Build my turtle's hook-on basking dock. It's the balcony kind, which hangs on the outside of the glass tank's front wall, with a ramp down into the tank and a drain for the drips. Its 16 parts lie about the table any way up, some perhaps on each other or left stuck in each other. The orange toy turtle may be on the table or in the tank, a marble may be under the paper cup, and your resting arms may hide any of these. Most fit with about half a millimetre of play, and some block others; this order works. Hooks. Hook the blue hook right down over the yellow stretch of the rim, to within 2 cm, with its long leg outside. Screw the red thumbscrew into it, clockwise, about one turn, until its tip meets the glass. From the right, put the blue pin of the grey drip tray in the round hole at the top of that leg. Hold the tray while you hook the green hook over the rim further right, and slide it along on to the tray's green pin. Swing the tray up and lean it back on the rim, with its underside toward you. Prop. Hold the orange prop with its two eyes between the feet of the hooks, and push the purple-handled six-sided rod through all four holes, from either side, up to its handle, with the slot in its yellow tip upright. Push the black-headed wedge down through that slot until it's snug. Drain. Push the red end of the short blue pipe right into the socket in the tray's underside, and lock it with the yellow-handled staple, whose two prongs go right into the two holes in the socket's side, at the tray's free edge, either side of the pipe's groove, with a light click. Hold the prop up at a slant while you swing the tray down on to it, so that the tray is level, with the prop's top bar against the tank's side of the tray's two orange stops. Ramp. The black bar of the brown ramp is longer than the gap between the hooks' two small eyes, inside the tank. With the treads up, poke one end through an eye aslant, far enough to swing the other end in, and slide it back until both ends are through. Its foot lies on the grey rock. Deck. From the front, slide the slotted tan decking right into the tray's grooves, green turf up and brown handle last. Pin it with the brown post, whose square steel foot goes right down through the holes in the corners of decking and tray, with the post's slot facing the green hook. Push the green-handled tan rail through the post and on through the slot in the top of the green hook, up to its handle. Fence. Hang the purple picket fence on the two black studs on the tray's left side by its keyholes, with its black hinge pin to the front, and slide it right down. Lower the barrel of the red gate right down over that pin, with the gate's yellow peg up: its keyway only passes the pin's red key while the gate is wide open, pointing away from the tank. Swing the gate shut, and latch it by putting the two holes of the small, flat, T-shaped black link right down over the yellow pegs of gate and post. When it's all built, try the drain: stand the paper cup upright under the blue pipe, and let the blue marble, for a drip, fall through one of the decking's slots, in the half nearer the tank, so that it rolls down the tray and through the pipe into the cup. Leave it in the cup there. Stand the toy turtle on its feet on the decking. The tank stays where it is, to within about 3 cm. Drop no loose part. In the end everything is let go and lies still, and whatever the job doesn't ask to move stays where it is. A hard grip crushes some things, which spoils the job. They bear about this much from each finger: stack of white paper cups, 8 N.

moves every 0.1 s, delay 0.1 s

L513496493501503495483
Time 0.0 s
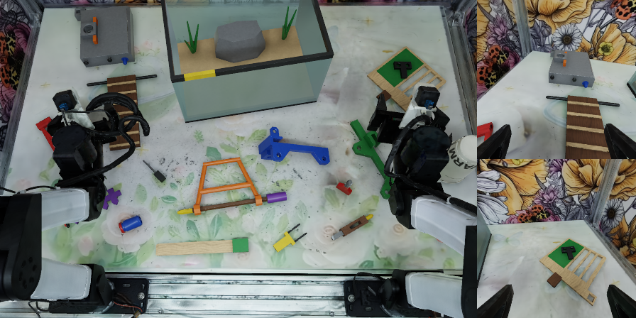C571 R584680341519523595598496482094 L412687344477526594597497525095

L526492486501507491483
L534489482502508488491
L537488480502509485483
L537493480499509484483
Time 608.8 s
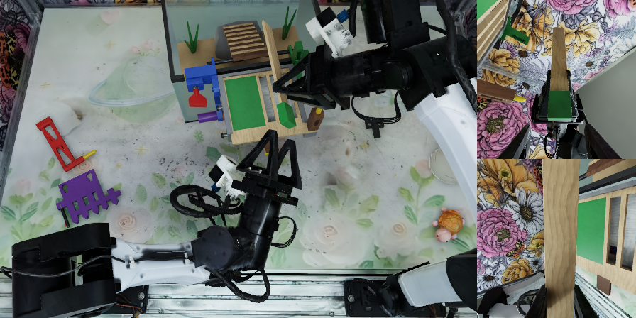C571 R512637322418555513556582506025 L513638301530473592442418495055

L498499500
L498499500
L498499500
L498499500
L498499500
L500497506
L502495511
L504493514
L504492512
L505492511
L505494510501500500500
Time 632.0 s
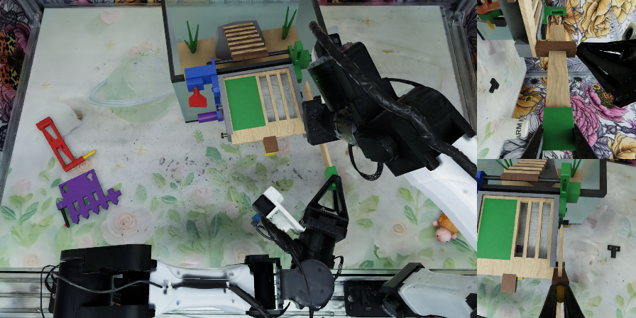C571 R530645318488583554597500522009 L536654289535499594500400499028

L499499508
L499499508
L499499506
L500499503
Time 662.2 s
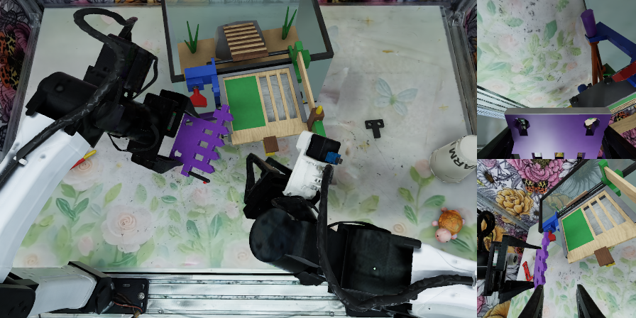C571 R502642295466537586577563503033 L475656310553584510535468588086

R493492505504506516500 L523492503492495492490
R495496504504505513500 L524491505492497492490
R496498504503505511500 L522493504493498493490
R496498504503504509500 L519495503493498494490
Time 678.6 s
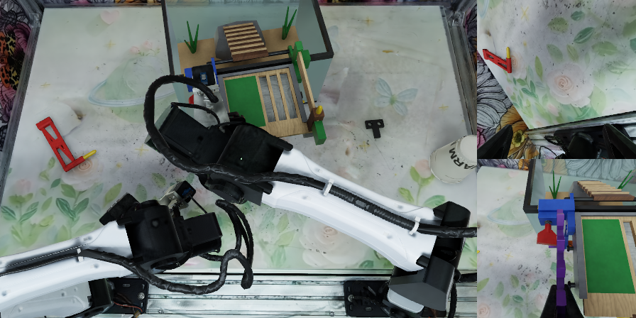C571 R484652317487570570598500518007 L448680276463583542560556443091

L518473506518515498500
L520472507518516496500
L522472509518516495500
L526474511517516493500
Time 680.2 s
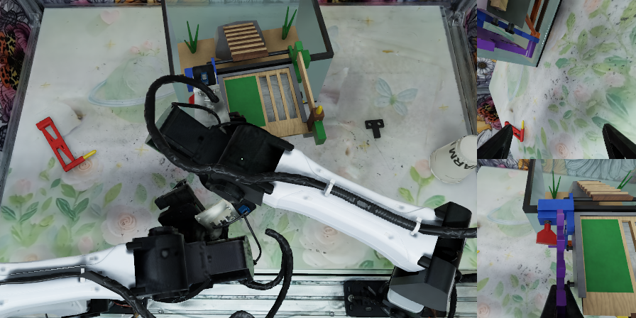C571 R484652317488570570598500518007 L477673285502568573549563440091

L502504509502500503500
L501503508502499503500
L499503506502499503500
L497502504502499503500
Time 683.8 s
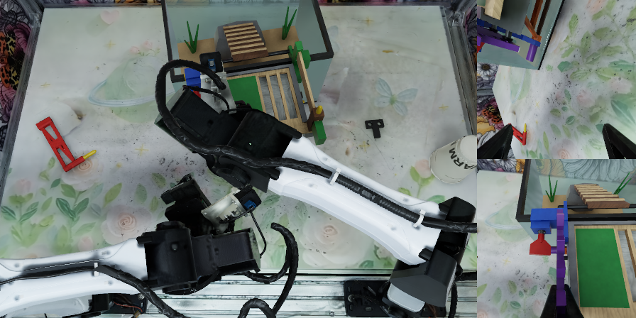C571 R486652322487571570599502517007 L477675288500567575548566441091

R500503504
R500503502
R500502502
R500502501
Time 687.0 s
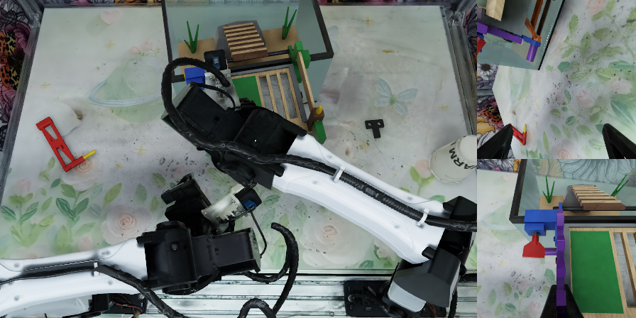C571 R488653323488571570599500517007 L478674288500567575548565441091

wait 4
R501501500
R502502500
R501504500
R501506500
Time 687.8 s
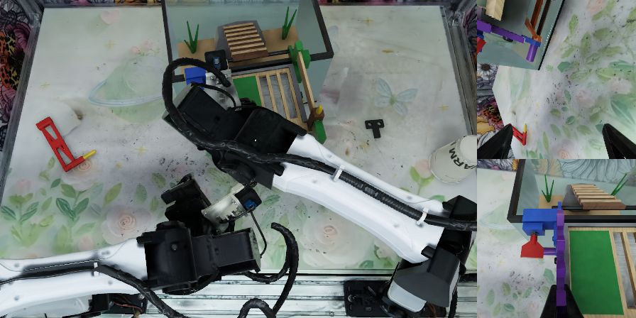C571 R488654323488571570599500517007 L478674288500567575548565441091

R501507500
R501509500
R500509500
R500509500
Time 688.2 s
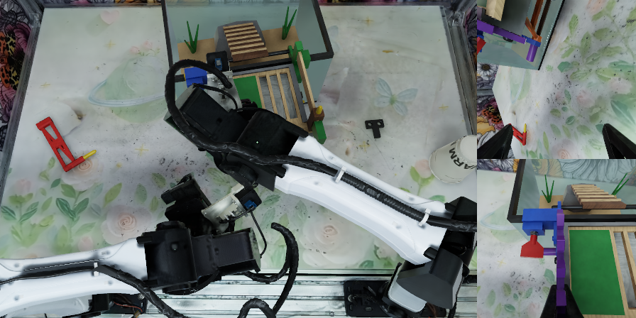C571 R488654323487570570599501517007 L478674288500567575548565441091

R500509500
R500509500
R500509500
R500509500
R500508500
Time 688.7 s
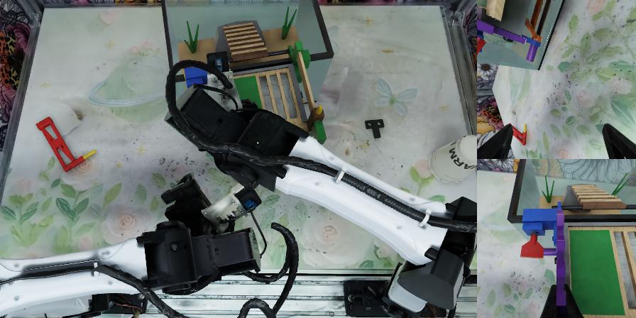C571 R488654323487570570599501517007 L478674288500567575548565441091

R500508500
R500508500
R500508500
R500508500
R500508500
R500508500
R500506500501500498494
R500503499503500498494
R500504499501500497494
R499505501499500496494
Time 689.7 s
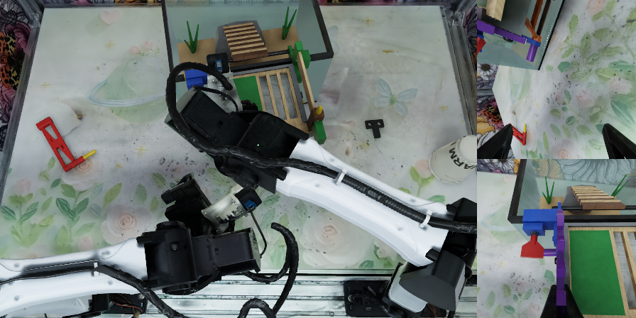C571 R488654323487569571599501517007 L478674288500567575548565441091

R500505501498500497494
R500505502497500498494
R501503501498500501494
R502503501499500502494
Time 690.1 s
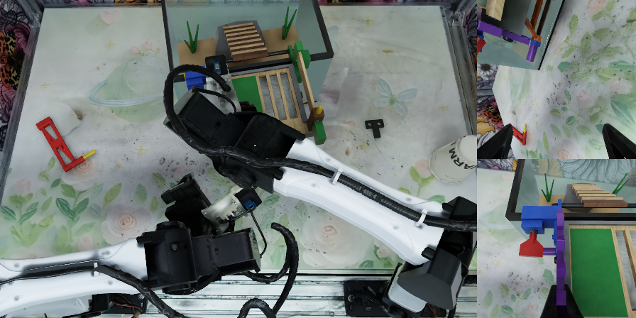C571 R488655323488570570598500517007 L478674288500567575548565441091

R501503501500500501494
R501502500500500499494
hold
R501502500
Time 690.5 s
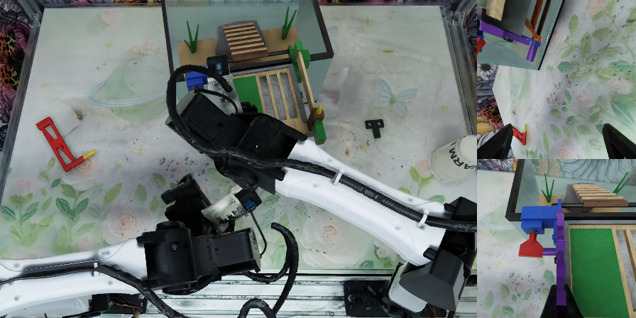C571 R488655323487569571599501517007 L478674288500567575548565441091

R501502500
hold
R501502500
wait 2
R500501501500500499516
R500501501500500499516
R499501501500500500513
R494498499
R494498499500500503500
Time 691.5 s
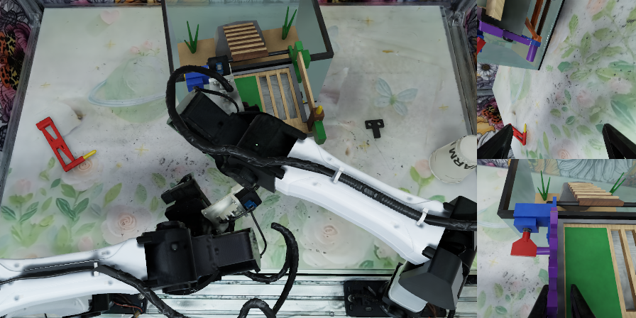C571 R490656323490570570598497517022 L478674288500567575548565441091

R494498499500500503500
R495493494500500503500
R497487489500500504500
R499477481501500504500
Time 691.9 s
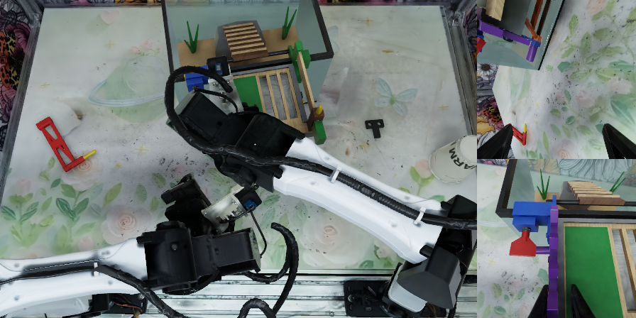C571 R490657323491571570599496517022 L478674288500567575548565441091

R502469473501500504500
R502471477501500504500
R502475484501501506500
R503480492501501506500
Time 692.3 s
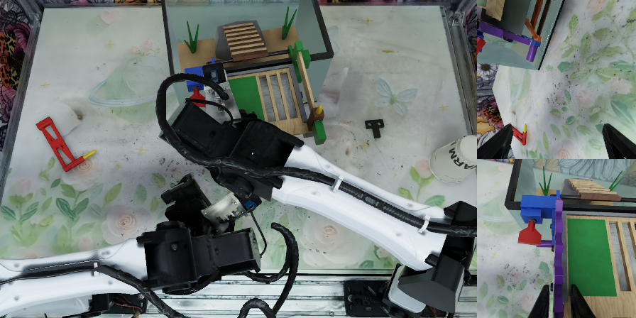C571 R489653318492571570598494518022 L478674288500567575548565441091

R502483494501501506500
R501483496502501507500
R499482496502501507500
R499483497502500507500
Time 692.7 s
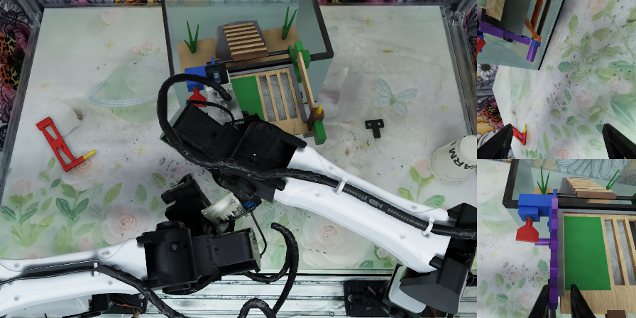C571 R491652317492571570599495516022 L478674288500567575548565441091

R498488497502500505500
R497495498
R496500499
R497502501
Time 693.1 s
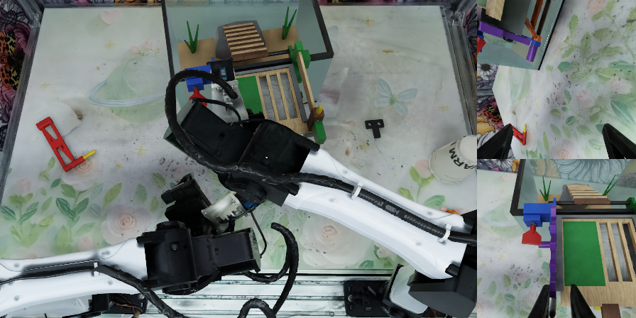C571 R491649316489570571599499516022 L478674288500567575548565441091

R498502501
R498503501
R499503501
R499503500
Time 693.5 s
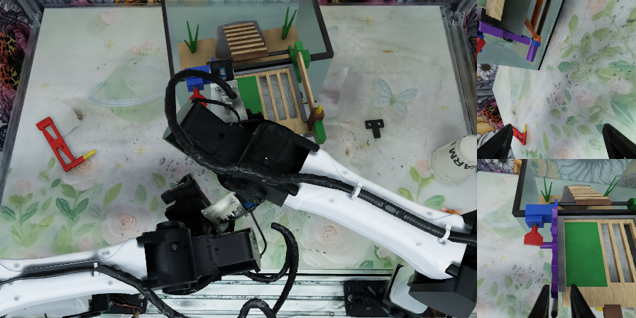C571 R490648316488569571599500516022 L478674288500567575548565441091

R500504500
R500504500
R500503500
R500504500
R500503500 L486498494500500500489
R500503500 L472495489500500500489
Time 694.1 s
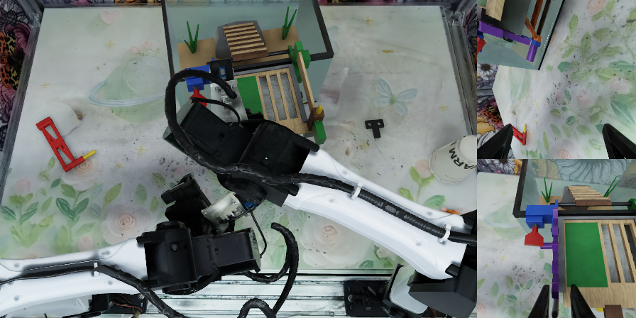C571 R490648316488569571599500516022 L477674288500567575548565441086

R500504500 L459493484500500500494
R500503500 L464495487
R500503500 L462498488499498502495
R500503500 L459501488499496503495
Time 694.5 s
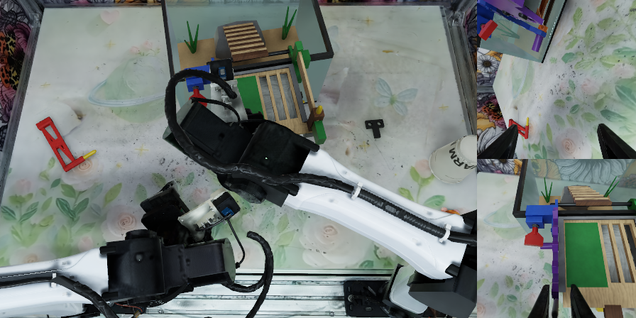C571 R490648317488569571599500516022 L468671284503567575549564441079

R500503500 L456501487499496503500
R500503500 L451502490497493502500
L449505495496489503500
L451511502493484502500
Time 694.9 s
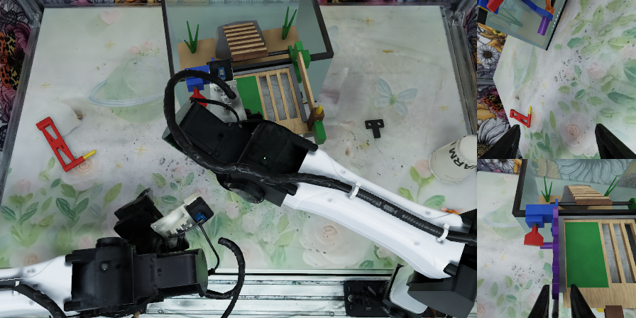C571 R490649317489569571599499516022 L456670281501568573553562442076

L454515508491480502500
L460518512490479500500
L466519513489480498500
L470520513490481496500
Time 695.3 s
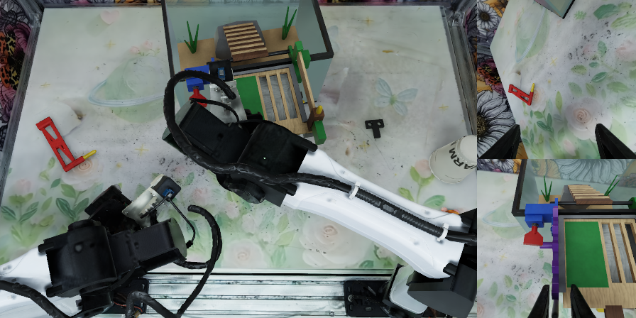C571 R490649317489569571599499516022 L442673286482574565567558453076

L474519515490482494500
L477519515491483493500
L478519517492483492500
L479519517493484491500
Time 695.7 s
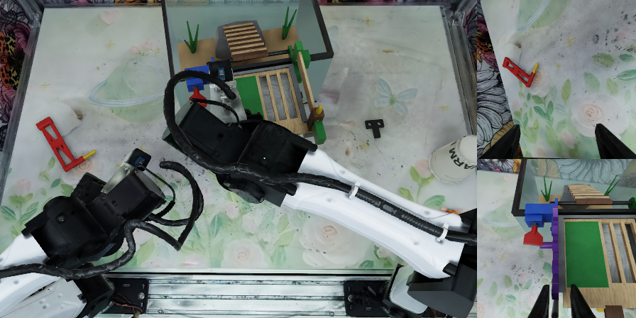C571 R490649317489570571599499516022 L431677292472581552581549468076

L479520518493484490500
L479520519494483489500
L479519520495483489500
L479518521497483488500
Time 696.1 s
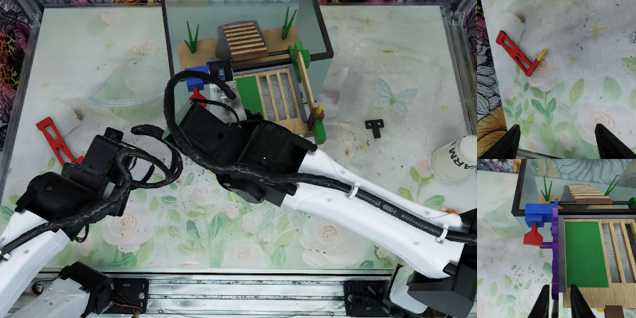C571 R490649317489570571599499516022 L422683297467587536590540485076

L480515523499483487500
L479512526501482487500
L479510528503482487500
L478510529505481487500
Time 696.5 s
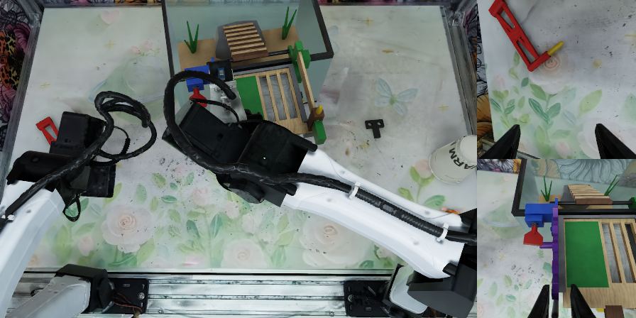C571 R490649317489570571599499516022 L413689303470592524595530505076

L478510528505481487500
L477510529506480487500
L476510529507479487500
L477509528508479488500
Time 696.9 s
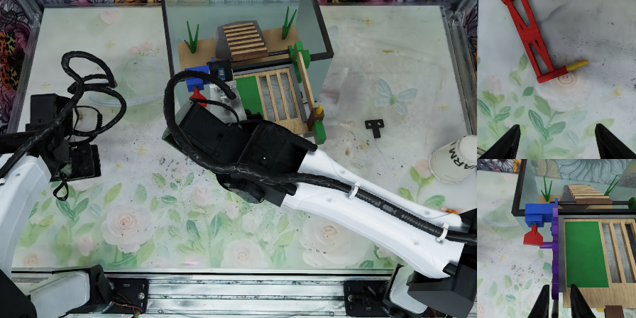C571 R490649317489570571599499516022 L404693310476595518594519527076

L480508525508481490500
L484506522508484491500
L491502517507490494500
L492501514506491495500
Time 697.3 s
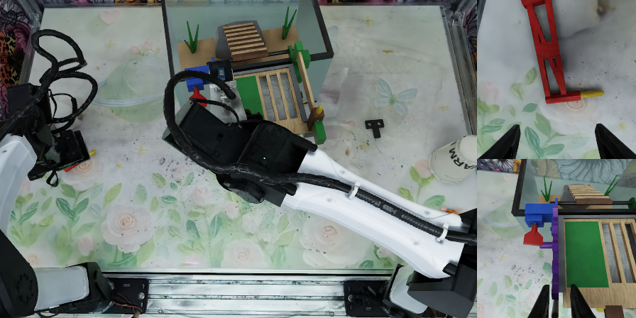C571 R490649317489570571599499516022 L398697315481596518589510544076

L492501513506492496500
L490502513505492496500
L491503511505492496500
L492502511505493497500
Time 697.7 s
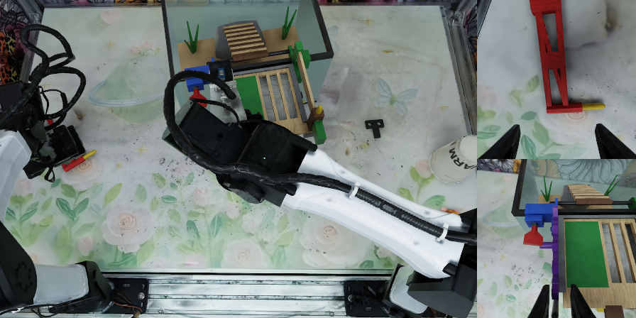C571 R490649317489570571599499516022 L396698318483597519586506550076

L492501511505494497500
L492501511504494497500
L492500510504494497500
L495500508503496498500
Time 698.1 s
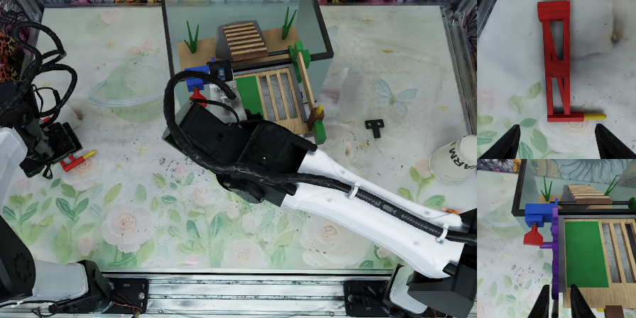C571 R490649317489570571599499516022 L394699320484597520584503555076

L497499506503497499500
L499499505503498499500
L499499505
L499499505
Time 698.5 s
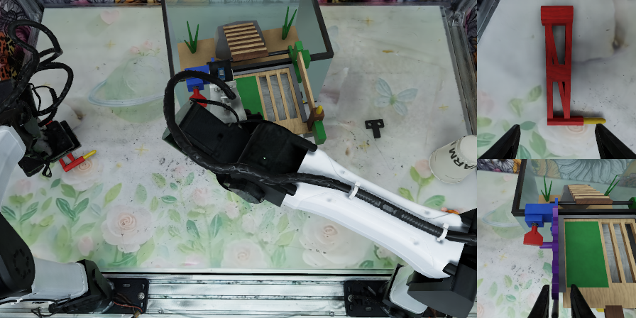C571 R490649317489570571599499516022 L393699320484597521583501556076

L499499504
L499499503
L498499502
hold
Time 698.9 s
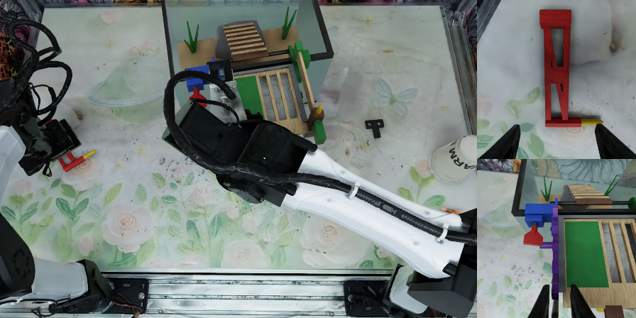C571 R490649317489570571599499516022 L393699321485596522582500557076

hold
hold
hold
L499510502499501500484
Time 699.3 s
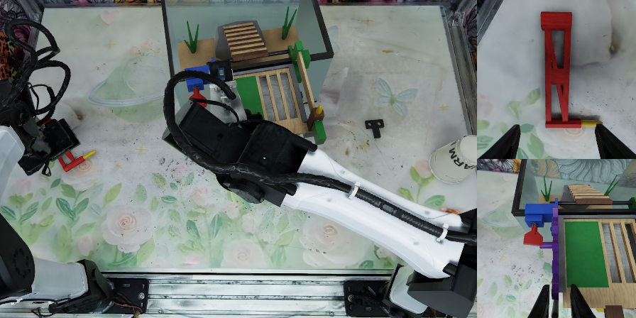C571 R490649317489570571599499516022 L393698321485596523582500557076

L498518503499501500484
L497523503498501500491
L498518500
L499516498
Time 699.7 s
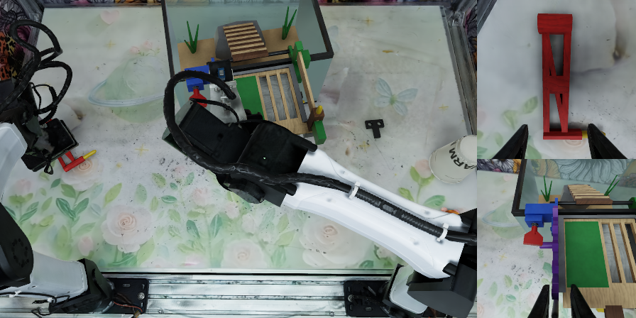C571 R490649317489570571599499516022 L392703323485596522582500558060

L500516497
L500517496
L500518495498502500500
L501514495
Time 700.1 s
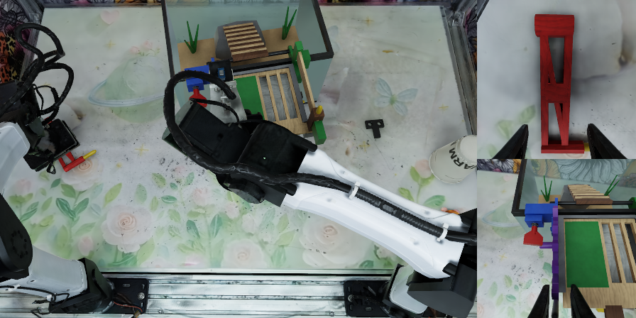C571 R490649317489570571599499516022 L391706324485596522582500558060

L501513495
L501513495
L501515495497502500500
L502513494497502500500
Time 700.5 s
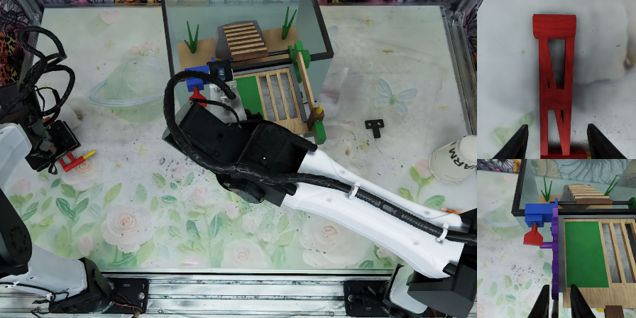C571 R490649317489570571599499516022 L391708325484596523582500558060

L502511493497502500500
L502507493
L502507492
L503507491497501500500
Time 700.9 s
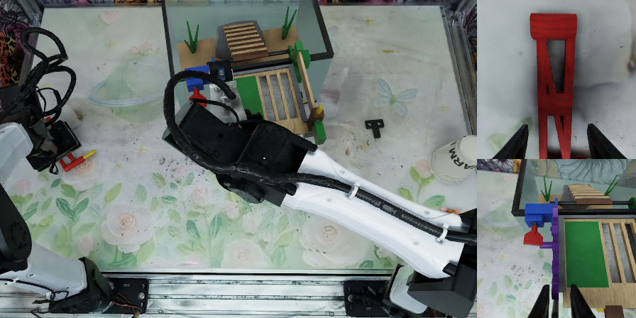C571 R490649317489570571599499516022 L391709325484596523582500557060

L503507491497501500500
L502506493
L501503496
L500501498
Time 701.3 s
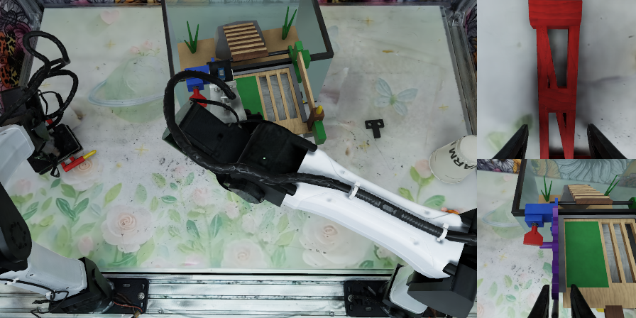C571 R490649317489570571599499516022 L391710324485596522582500557060

L500501498
hold
hold
hold
L500500499500500500460
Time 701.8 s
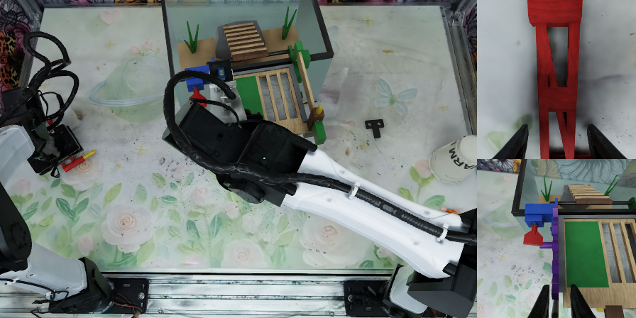C571 R490649317489570571599499516022 L391711323485597521582501557060

L500500499500500500460
L500500500500500500460
L500500500500500500470
L500500500500500500470
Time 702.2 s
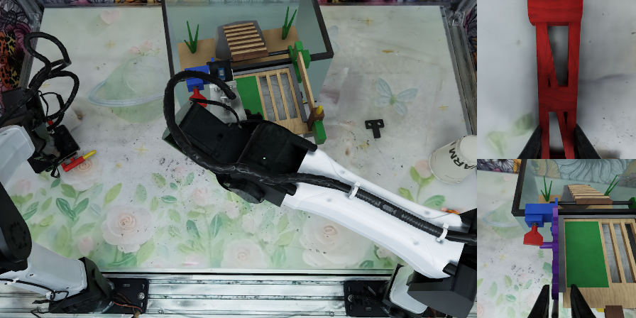C571 R490649317489570571599499516022 L391711323485597521583501556031

L500500500500500500470
L500490500
L500481500
L500465500
L499451501
L498456504
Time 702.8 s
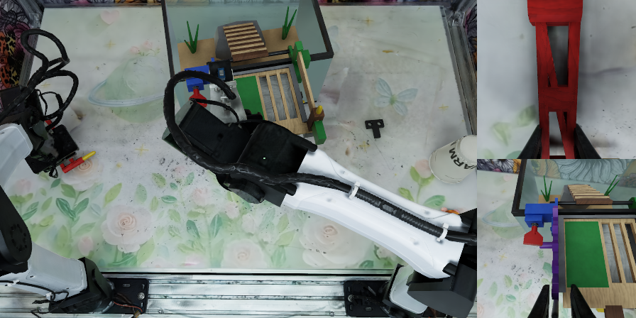C571 R490649317489570571599499516022 L392705323485597519583501556031

L499471502
L501488498
L501493498
L499492501
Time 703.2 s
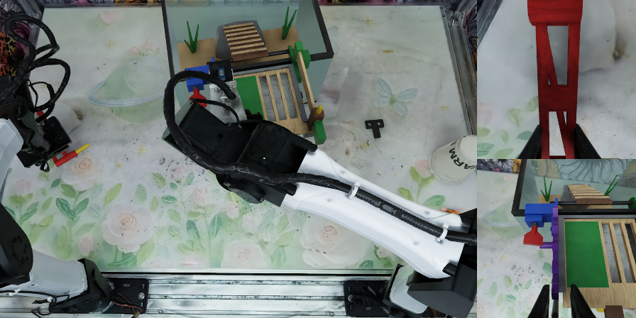C571 R490649317489570571599499516022 L392700322485597519583501556031

L499492503
L498492504
L498492505
L499493504
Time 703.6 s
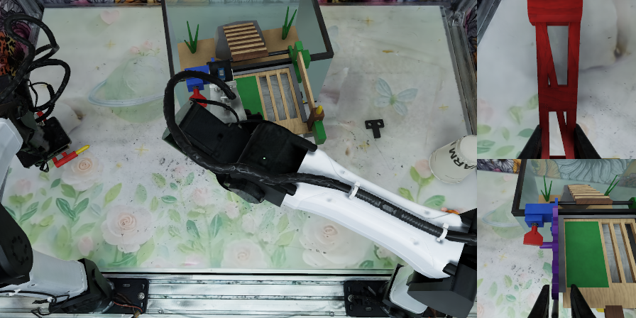C571 R490649317489570571599499516022 L392699323485597520583501556031

L499496502
hold
hold
hold
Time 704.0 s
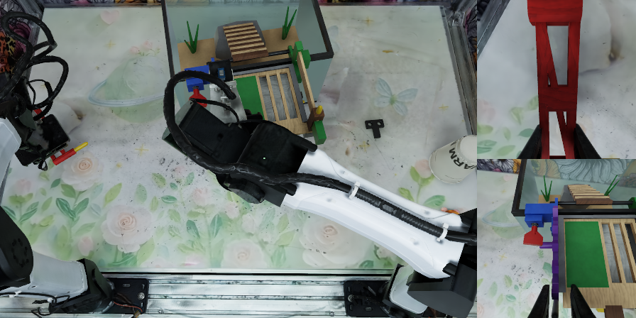C571 R490649317489570571599499516022 L391698323485597521583501556031

hold
R514496496500500500509 L512491499502502498490
R527492492499500500509 L524482498505505496490
R539486489500500501505 L534474497506507493490
R542474488501500504500 L541474496506508491490
R550472488 L544478493504508489490
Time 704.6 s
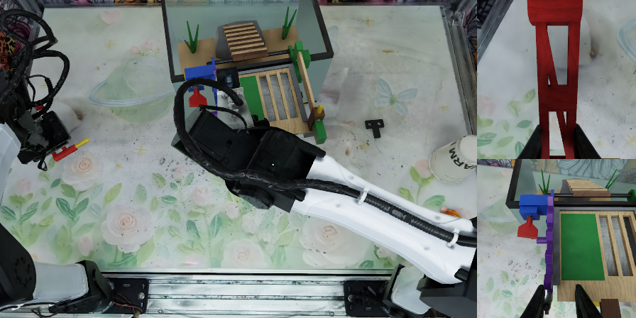C571 R494650313486570570598502518031 L398689323488595529586495551031

R556473490501502500500 L544480493503508488490
R554475494500504500500 L544478493504508487490
R539478496500503503500 L544475495504508487490
R529482497499502505500 L544474496504508487490
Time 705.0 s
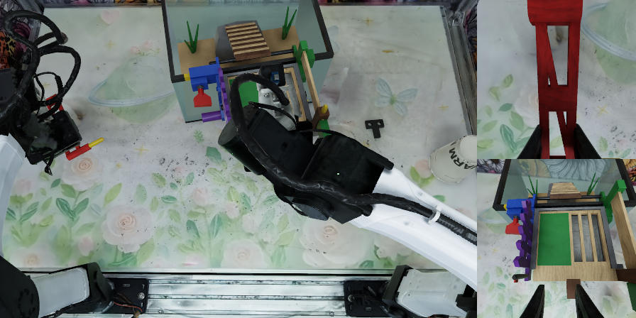C571 R509642311488569571599503514031 L409682321498594534589486543031

R521483499498502508500 L544473496504508487490
R517481500497503511500 L544474495503508487490
R512478500497503513500 L543474495503508487490
R508474502497503516500 L544473495503509487490
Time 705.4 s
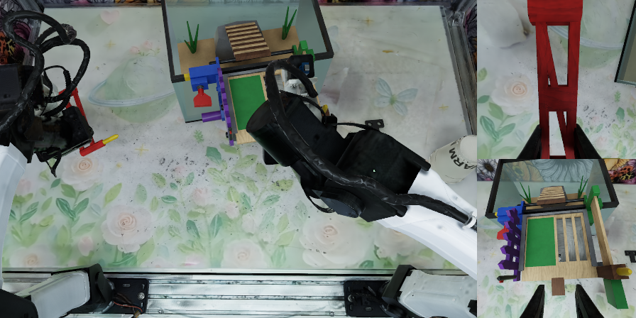C571 R515640312488570570599507510031 L421672320510592539591476533031

R505469503498504520500 L544473495502509486490
R504466504498505521500 L543473494502509486490
R503465503498504522500 L543473494501509486490
R502465504499504522500 L544473493501509486490
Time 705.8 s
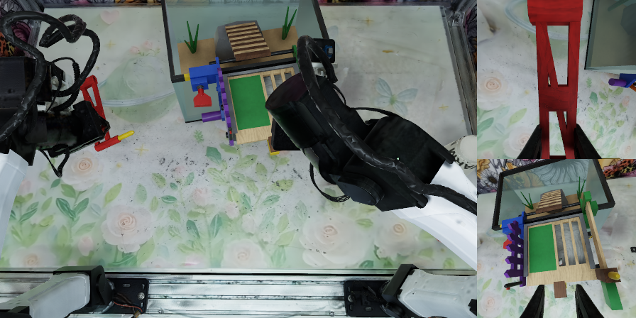C571 R517633315482569570598522504031 L432663318523588541591466523031

R502468504498504521500 L544472494501509486490
R501467504499504522500 L544472494501510486490
R501464504499504522500 L543471494500510486490
R501466505499504522500 L543471494500510486490
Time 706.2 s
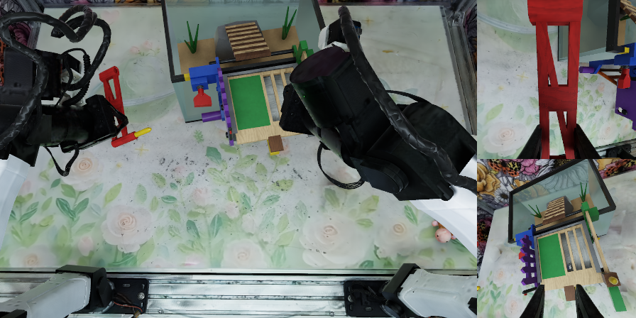C571 R518627318476567570593537497031 L444654317535584541589456513031

R499466505500503522500 L543472494499510486490
R496469505499502521500 L543475494497511487490
R494469505500502520500 L543477495496511487490
R488469506501502519500 L543476495496511487490
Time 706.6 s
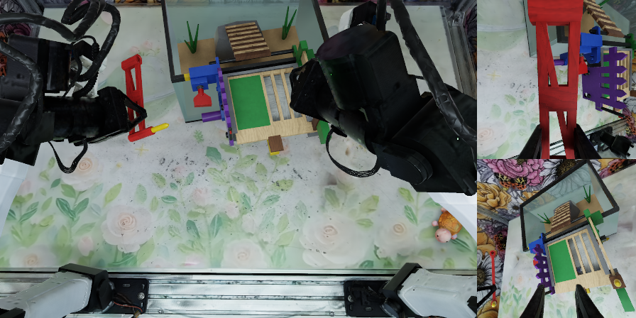C571 R519621320469563571586551492031 L456644315548579538585447502031

R483473506501501517500 L543476494496511487490
R479476506501501516500 L543475494496512487490
R472479505501501514500 L543474494496512487490
R467480503502500513500 L543475495495512487490
